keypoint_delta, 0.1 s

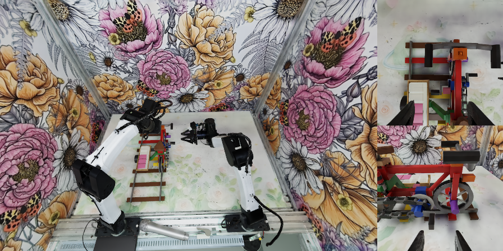R -39 781 553, -99 11 -3, -3 1 100, 35. L -195 645 506, -4 87 49, 100 4 2, 60. Camera 885, 0 77 63, 100 0 0

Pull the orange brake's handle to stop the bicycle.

R500500500500500496500500505 L495487493507495508498496507
